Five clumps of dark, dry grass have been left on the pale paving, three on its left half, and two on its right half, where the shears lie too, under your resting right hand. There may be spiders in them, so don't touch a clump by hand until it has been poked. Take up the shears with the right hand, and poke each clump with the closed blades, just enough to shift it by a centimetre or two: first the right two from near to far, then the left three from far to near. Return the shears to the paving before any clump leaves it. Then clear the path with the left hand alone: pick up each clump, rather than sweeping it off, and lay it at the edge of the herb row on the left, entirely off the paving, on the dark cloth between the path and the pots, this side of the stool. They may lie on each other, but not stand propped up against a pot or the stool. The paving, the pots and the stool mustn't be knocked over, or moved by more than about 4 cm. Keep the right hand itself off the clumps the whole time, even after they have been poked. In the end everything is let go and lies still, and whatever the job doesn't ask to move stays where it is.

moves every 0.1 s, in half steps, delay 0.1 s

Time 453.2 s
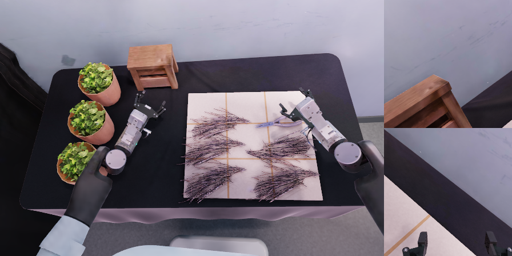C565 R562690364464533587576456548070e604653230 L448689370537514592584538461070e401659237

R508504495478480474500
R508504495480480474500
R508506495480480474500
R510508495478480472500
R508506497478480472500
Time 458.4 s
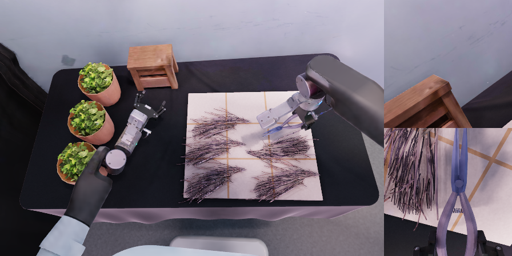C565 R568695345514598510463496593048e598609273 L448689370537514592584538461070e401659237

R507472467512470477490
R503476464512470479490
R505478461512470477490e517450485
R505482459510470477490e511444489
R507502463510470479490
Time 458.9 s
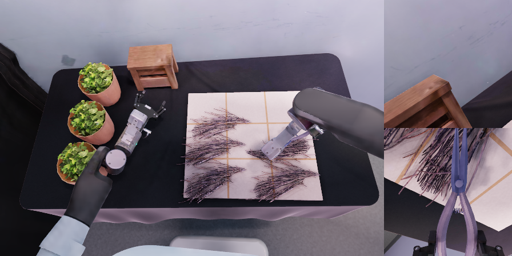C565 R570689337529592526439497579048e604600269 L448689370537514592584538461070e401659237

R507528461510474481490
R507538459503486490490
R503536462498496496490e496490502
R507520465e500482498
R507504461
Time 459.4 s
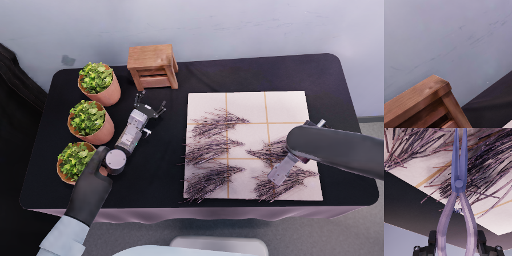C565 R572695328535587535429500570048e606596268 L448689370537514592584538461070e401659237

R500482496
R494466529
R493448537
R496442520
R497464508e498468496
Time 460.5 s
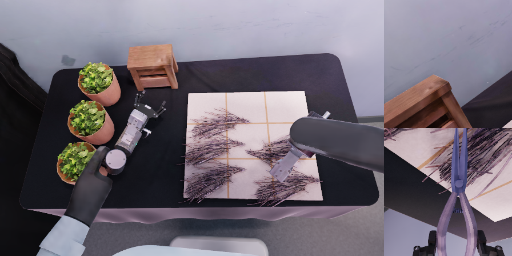C565 R572685330535587535429501570048e604589267 L448689370537514592584538461070e401659237

R519502561500520502490
R517504559500520502490
R519506563498522502490e453500536
R517504559498520500490e453494534
R518524549500516498490
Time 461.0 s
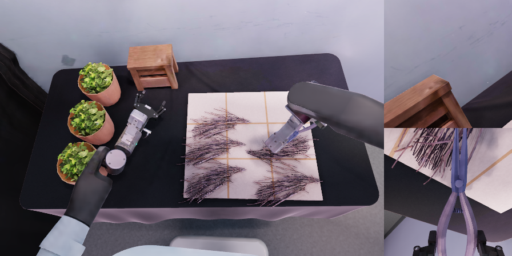C565 R576686345538588527443500582048e597591274 L448689370537514592584538461070e401659237

R517550541500516500490
R512548519498510500490
R504532496
R500526480
R501520466
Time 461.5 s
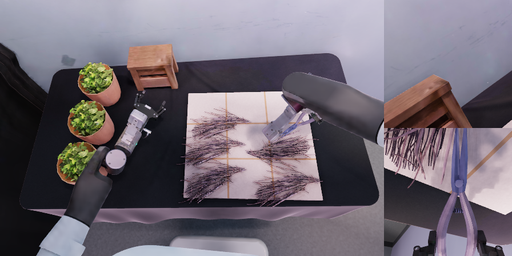C565 R578694350541588524450500587048e591595279 L448689370537514592584538461070e401659237

R504510457
R503486492
R503464532
R501446538e484468505
R498442520e492460499
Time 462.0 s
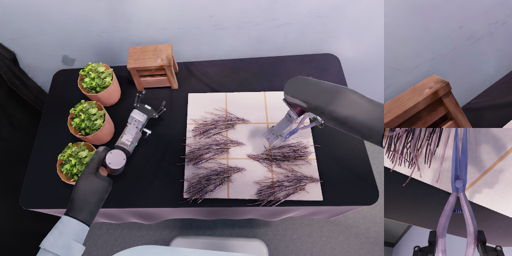C565 R579692348541589522450501587048e593594278 L448689370537514592584538461070e401659237

R503462510
R500486504
hold
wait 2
R471502494500510502490
R441502489500518504490
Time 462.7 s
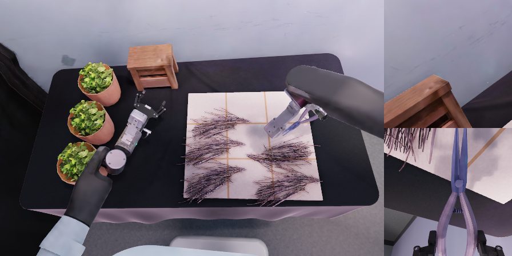C565 R578686350541588523450500587048e592590277 L448689370537514592584538461070e401659237

R431504490500516506490
R433508490500518506490
R431508488500522506490e444496523
R431508490498518504490e440492523
R437500495500516502490
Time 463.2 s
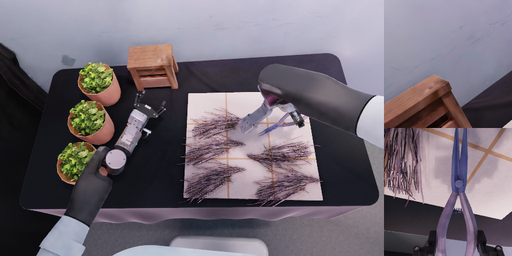C565 R561688346540591515468499595048e581591283 L448689370537514592584538461070e401659237

R435502493502520504490
R433506490500518504490
R433508488500518504490e441500513
R429508488500522506490e437500511
R437502493502518502490
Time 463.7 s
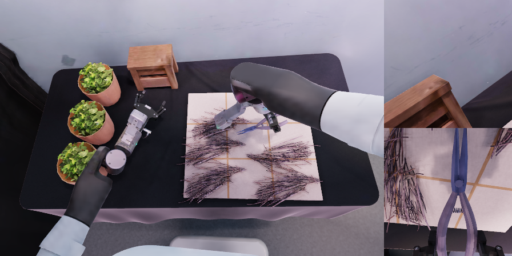C565 R545689343538592508485498599048e568593287 L448689370537514592584538461070e401659237

R448524500502514502490
R452552500500514504490
R464550499498512502490
R481538508
R492530521
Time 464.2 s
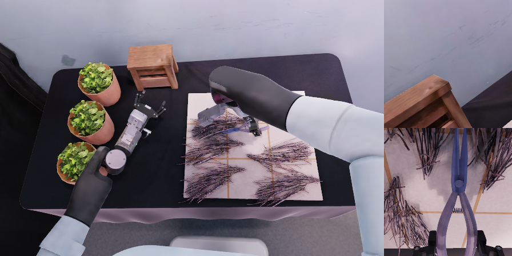C565 R533696343537593504497497600048e556599288 L448689370537514592584538461070e401659237

R499520530
R497510534
R500486506
R505468469
R506450473
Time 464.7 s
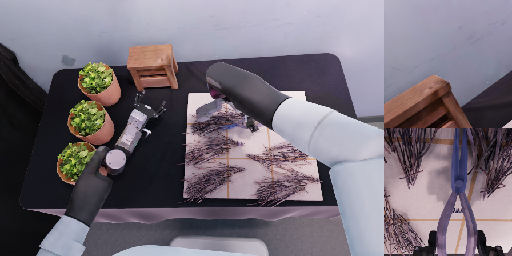C565 R532697346538593503498497600048e551603288 L448689370537514592584538461070e401659237

R503442494
R502462502
R500486502e500478498
Re498488498
R502496504
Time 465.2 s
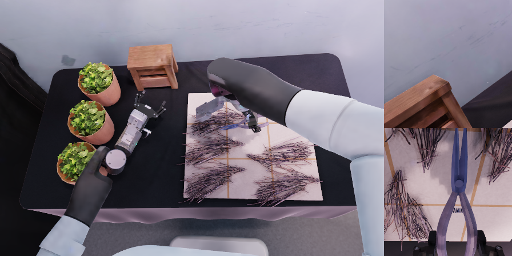C565 R532690344537593503498498600048e555595288 L448689370537514592584538461070e401659237

R502498504
hold
hold
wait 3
R487496513504484500490
R474494524506468498490
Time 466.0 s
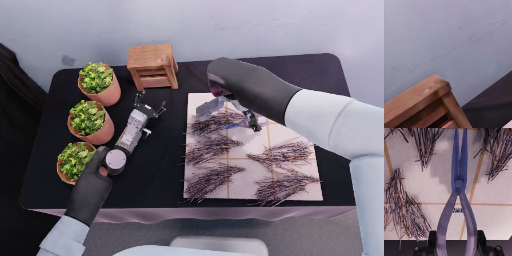C565 R532689345537593505495497600048e555594288 L448689370537514592584538461070e401659237

R466492527505462494490
R466492527505462494490
R466492527508462495490
R468492527508462495490
R466496525505462494490
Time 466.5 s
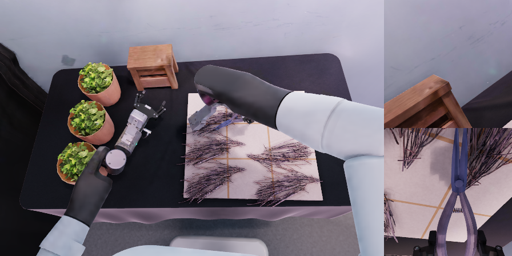C565 R525687352536590522463492593048e551593288 L448689370537514592584538461070e401659237

R466498527505464494490
R470522521506466496490e498524502
R475544514506470496490e504540504
R487556483500484498490
R497544468
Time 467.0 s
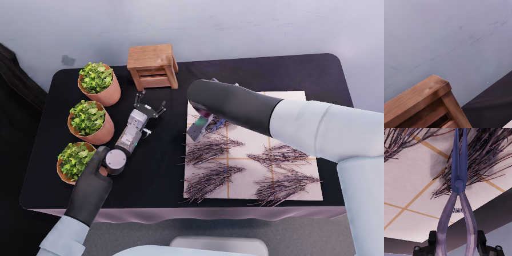C565 R518691358532587538438489578048e550595288 L448689370537514592584538461070e401659237

R505522463
R509508461
R501484494e518500500
R495464531e502502500
R493454531
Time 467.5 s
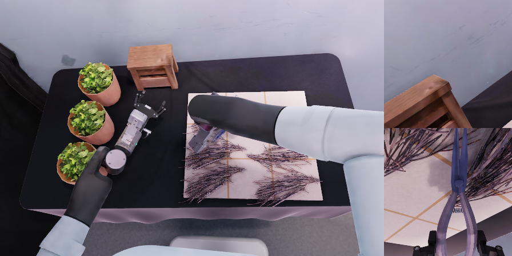C565 R519694352532587538436491576048e553596288 L448689370537514592584538461070e401659237

R495448512
R496464504
R498486502
hold
hold
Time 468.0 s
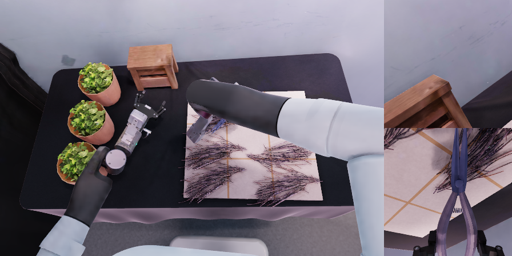C565 R518686356532587538437490577048e553593288 L448689370537514592584538461070e401659237

hold
R491500469498498498490
R485500441496498496490
R483498439496498496490
R483496441498498496490
R482498433498498496490
R483500437496496496490
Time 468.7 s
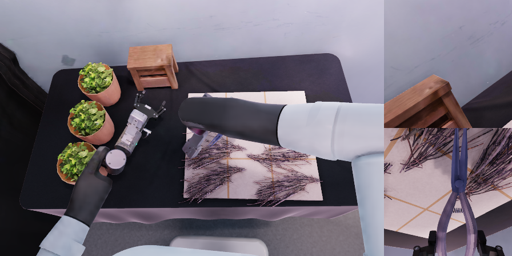C565 R515686343534587536436494577048e553590288 L448689370537514592584538461070e401659237

R486520447496496496490
R490540453e480508500
R495544458e480510502
R503534468
R508528473
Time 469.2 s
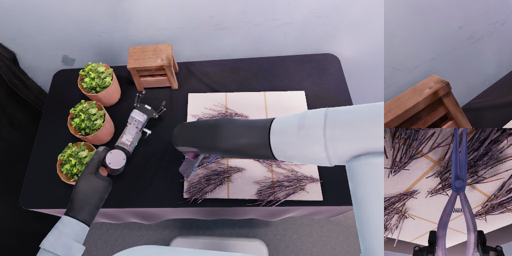C565 R512692331535587535435496576048e551590287 L448689370537514592584538461070e401659237

R511520465
R515510463
R503486494
R490466529
R489448535
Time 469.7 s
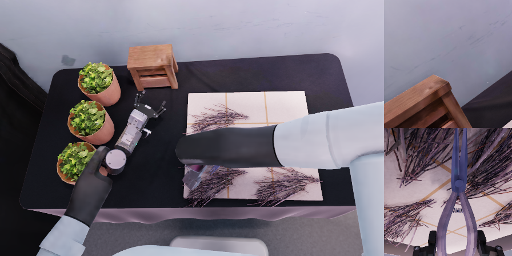C565 R514693326536587534435498576048e553590287 L448689370537514592584538461070e401659237

R493444517
R497464506
R498486504
hold
hold
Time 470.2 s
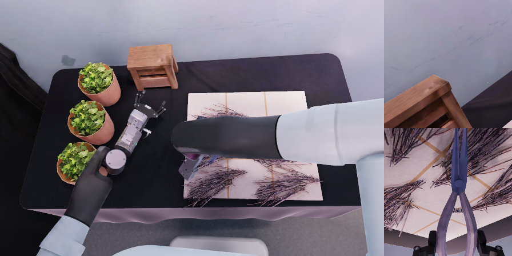C565 R513685329535587535435497576048e554585286 L448689370537514592584538461070e401659237

R527506512496508504490
R552512524493514513490
R569514532491520517490
R546510520493514511490
R544512520495514510490
R552516524493516515490e544504494
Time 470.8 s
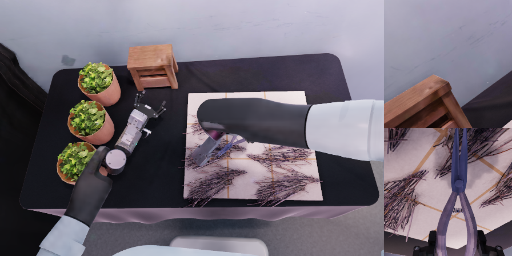C565 R524687335530592526443495582048e565587286 L448689370537514592584538461070e401659237

R571518532491520515490e551504492
R550508526495512508490
R548512524497514510490
R554520524493516513490
R571522530491520515490
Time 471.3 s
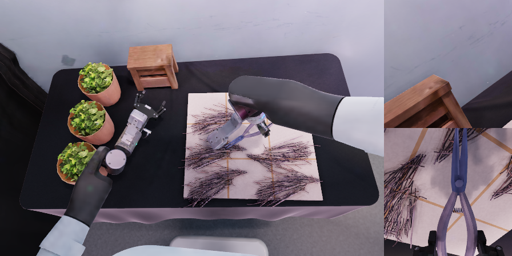C565 R536691340522596517454495589048e574589285 L448689370537514592584538461070e401659237

R548514520495514510490
R546516520495514510490
R550522524493516513490
R571524532491520515490
R548518518493514511490
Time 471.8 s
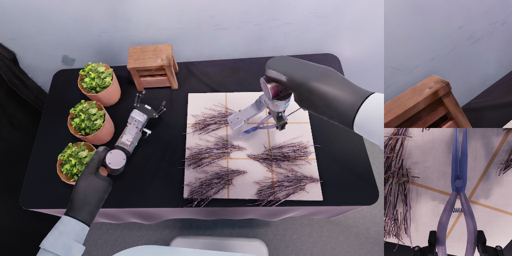C565 R549695347513599509467496594048e581594283 L448689370537514592584538461070e401659237

R546518520495514508490
R550524522493514513490
R567528531493520515490
R548520520495514508490
R531540511496510504490
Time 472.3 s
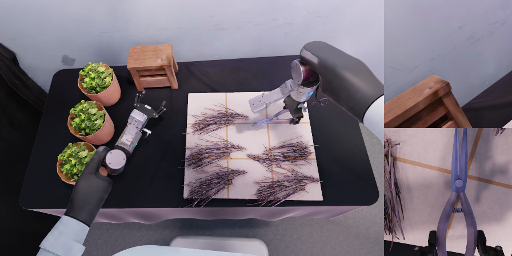C565 R563699353503600502479499598048e583601283 L448689370537514592584538461070e401659237

R517562509497506506490
R523576506496506504490e463558509
R512558501e468542507
R506540498
R500522498498500500514
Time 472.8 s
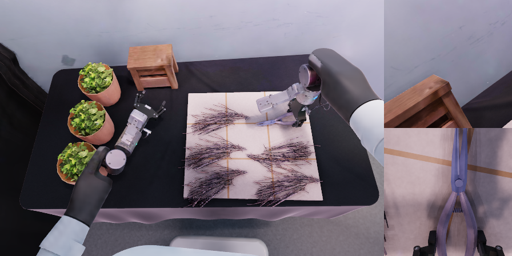C565 R567710355500600500484500599048e578610284 L448689370537514592584538461070e401659237

R500510498498500500511
R500504498500500500510
R498504498
hold
hold
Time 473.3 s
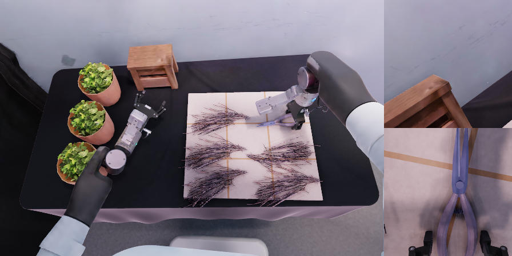C565 R567713355500600500484500599058e577612284 L448689370537514592584538461070e401659237

hold
R500478498
R498454498
R502422504500500500511
R502406506502500500511
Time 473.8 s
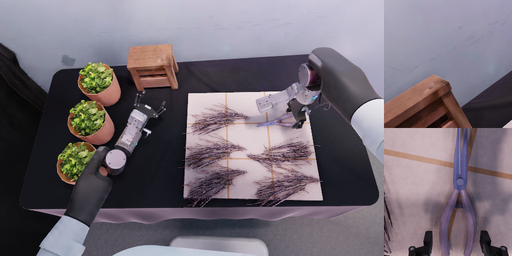C565 R567708354500600499484501599060e579609284 L448689370537514592584538461070e401659237

R503436508502500500508
R500474506
hold
hold
hold
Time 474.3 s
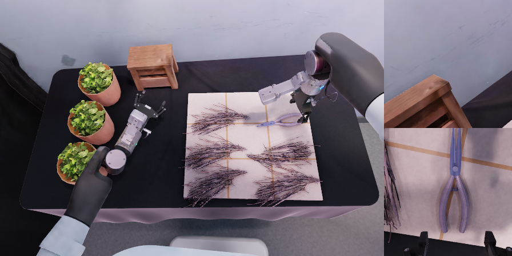C565 R567698355500600499484501599069e582602283 L448689370537514592584538461070e401659237

hold
R510482497503510508500 L524506496489508509500
R520462496503520516500 L545512490477516518500
R532448501505524518500 L557504491476518522500
R530448501507524517500 L557502491476518522500
R528450500507524517500 L559502491476520520500
R528448500505524518500 L558502493476520522500
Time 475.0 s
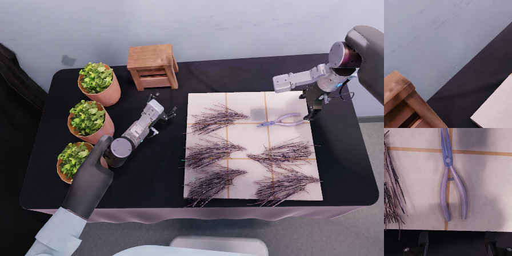C565 R572689354487599504501496600069e593597278 L460693367544539581571540442070e399655243

R528448500505524518500 L558504493476520522500
R528448500505524518500 L560500495476518520500
R528448500505524518500e537474465 L560502495476518520500
R528448500507524517500e535474465 L560502495476520522500
R534450499507524513500 L558504495476520522500
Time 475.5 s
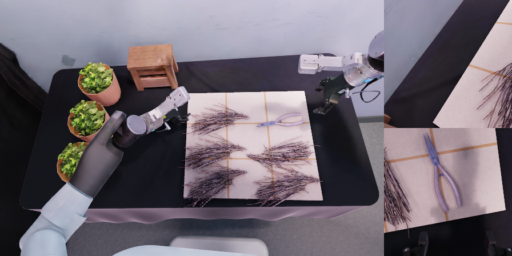C565 R578677354473595512523494597069e603593270 L474697364545566560552535422070e403650257

R532450497505524516500 L560502495476518522500
R528450498505522518500 L560504495476518522500
R528448500505522518500 L562502495476520520500
R528448500505524518500 L558504497474518522500
R528448500505524518500 L556504497474518522500
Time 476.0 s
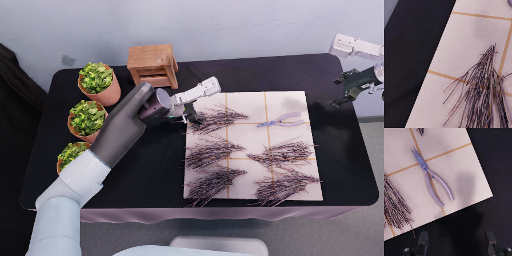C565 R585665353463590522543496590069e611590261 L488700360539586534532522408070e414641276

R526454500505522516500 L554502498478518520500
R522460500505518512500 L544502500483514517500
R516466499505514510500 L536502499485512515500
R510478499504508506500 L520500500493506509500
R510484499502508506500 L516498503495504506500
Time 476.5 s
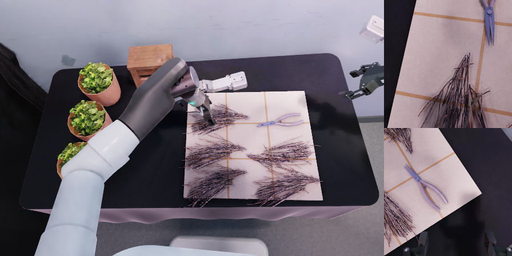C565 R590656353457585532557498582069e616590253 L499701358529595513518509402070e432630289

R508484499502508506500 L514504499493506507500
R510482501502508506500 L520500498493506507500
R508484499502506506500 L516500499493504507500
R508484499502506504500 L514500499493506507500
R510484499500508504500 L514502499495506506500e545470510
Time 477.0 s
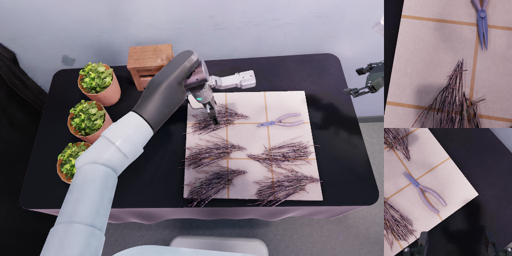C565 R591653353455582535561499579069e618590251 L502702358524597505513502401070e442626291

R506484501500506504500 L514502501495504506500e549470508
R506490501 L502500506499504508500
R504494500 L502498502
R502496500 L500498500
hold
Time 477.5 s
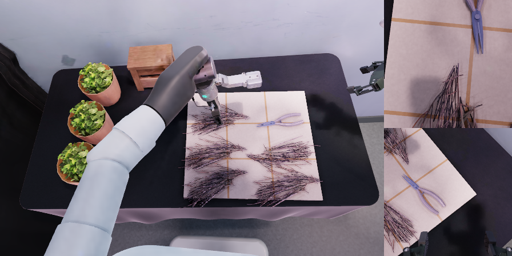C565 R592651353455581537564501577069e618590249 L504703357521598502510500401070e449622292

hold
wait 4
L500526502501504492500
L502550502501510484500
L498556496497506488500
L500544496
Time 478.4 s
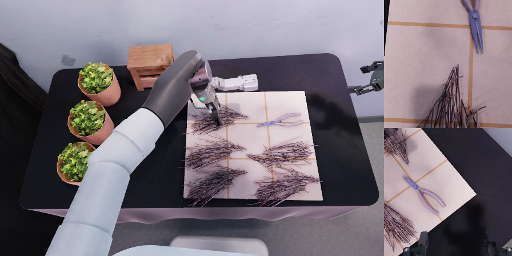C565 R592650353455581537564501577069e618590249 L504708358526596502506500400070e449624291

L506524496500500498460
L506520496500500500460
L506520500502500500460
L505522508504500502460
L500500500500500500460
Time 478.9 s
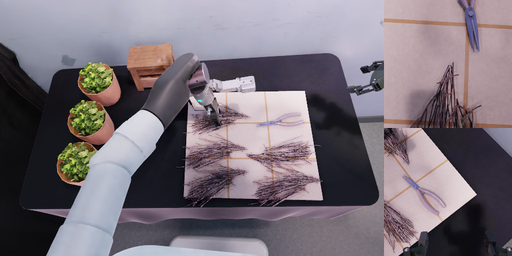C565 R592650353455581537564501577069e618590249 L504708357528596500506498400039e449625291

L500500500500500500468
L502496496500500500485
hold
hold
L500476500500500500540
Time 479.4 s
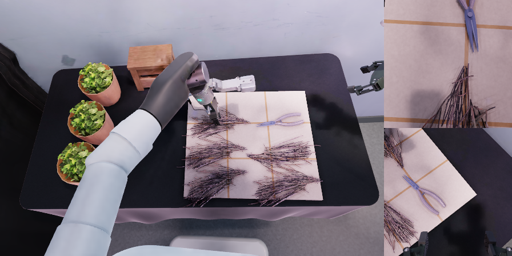C565 R592650353455581537564501577069e618590249 L504707357528596500505498400000e447625291

L500448500500500500540
L500458504500500500540
L500484504500500500540
L500498500500500500530
L504498498500500498518
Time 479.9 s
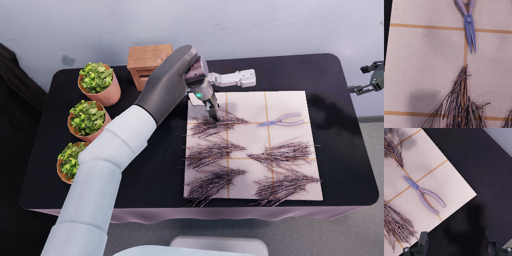C565 R592650353455581537564501577069e618590249 L503701357528596500506498400057e445622292

L502500500500500498506
L500500500
hold
hold
hold
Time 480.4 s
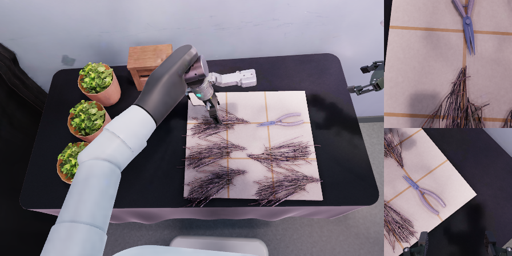C565 R592650353455581537564501577069e618590249 L504701357528596500506498400069e445622292

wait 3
L503516486501504518500
L506532471501510534500
L514536475500510522500
L507536493500504506500
L496540500
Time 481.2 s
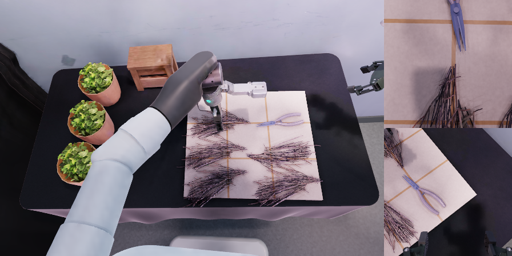C565 R592650353455581537564501577069e618590249 L505707353515599499502499400069e452622292

L502538496
L502522496500500502460
L500508498500500502460
L500500500500500500460
L500500500500502500460
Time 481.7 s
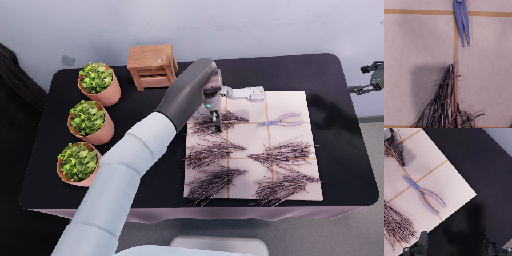C565 R592650353455581537564501577069e618590249 L504712353514599499502499400058e455625290

L502500500500502500460
L502500500500500500460
L500476500
L500454500
L486436505
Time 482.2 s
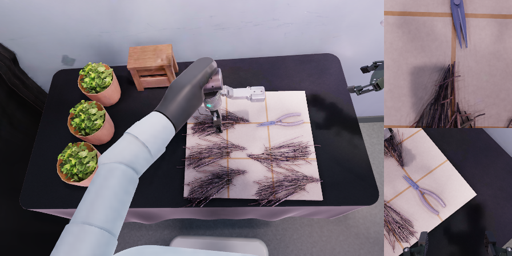C565 R592650353455581537564501577069e618590249 L505710353514599499502498400058e454624291

L474430506e444454521
L479456508e463462515
L483482511504502504490
L496498502
hold
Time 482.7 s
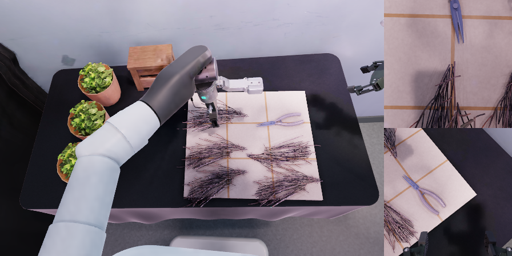C565 R592650353455581537564501577069e618590249 L502700353514599499502499400058e446618294

L498496504
L498496504
hold
hold
hold
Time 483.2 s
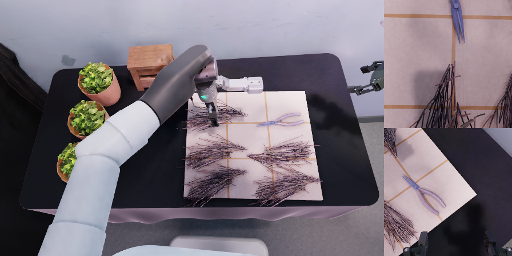C565 R592650353455581537564501577069e618590249 L501700354514599499502499400058e444617294

L475504508e486498501
L408514528502502502490e452492502
L321522545502504506490e408482500
L261524544502502506490e381476492
L247520527e374472482
L278516504500496500490e390474475
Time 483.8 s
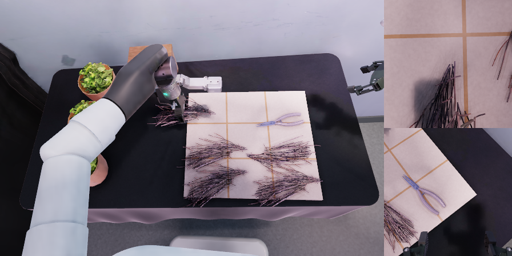C565 R592650353455581537564501577069e618590249 L473703360514599499498500400058e430615294

L353508494e430482480
L435504495e471494490
L490500497
hold
hold
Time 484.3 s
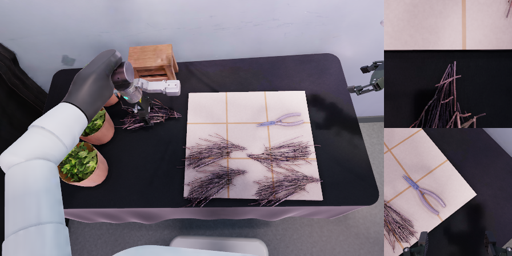C565 R592650353455581537564501577069e618590249 L442706360514599499500499400058e415611290

hold
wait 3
L500528502
L500554500
L503556494
L503542494
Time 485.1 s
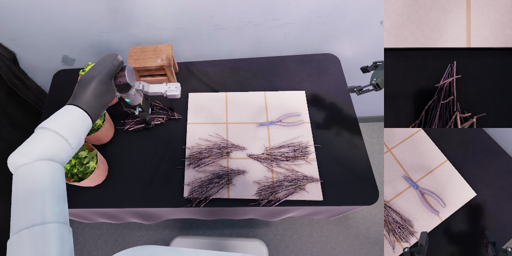C565 R592650353455581537564501577069e618590249 L442711360514599500500500400058e417614290

L502520498498500500514
L504510496498500500512
L504504498498502500511
L504504498
L502504496
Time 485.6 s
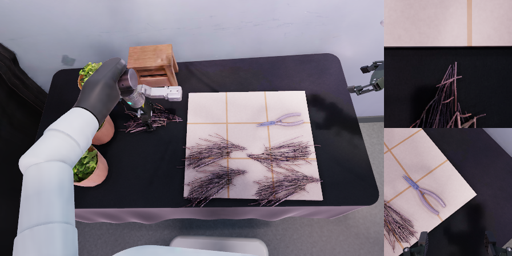C565 R592650353455581537564501577069e618590249 L442714361514599500500500400068e419617290

L502504496
L500502496
L498476498
L500448500
L508426505
